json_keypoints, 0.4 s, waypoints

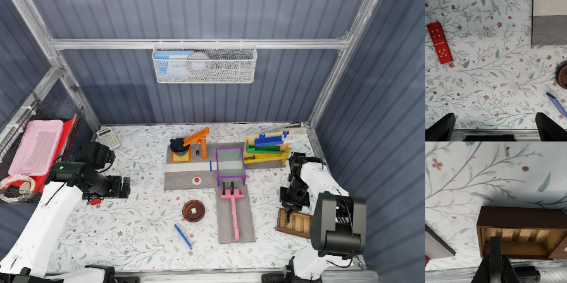R 233 -329 79, -19 5 -98, -24 -97 -1, 10. L 253 284 218, 29 1 -96, 0 -100 -1, 88. Camera -113 -45 925, 63 0 -78, -2 -100 -1
{"right": {"points": [255.7, -335.5, 197.1, 237.0, -314.7, 79.5, 229.9, -343.6, 79.3]}, "left": {"points": [218.1, 283.4, 332.6, 253.5, 230.3, 217.5, 253.4, 338.6, 218.5]}}

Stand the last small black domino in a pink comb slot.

{"right": {"points": [234.1, -285.9, 255.8, 272.1, -275.9, 141.7, 267.8, -299.1, 140.7]}, "left": {"points": [218.3, 283.2, 332.8, 253.8, 230.1, 217.7, 253.6, 338.5, 218.7]}}
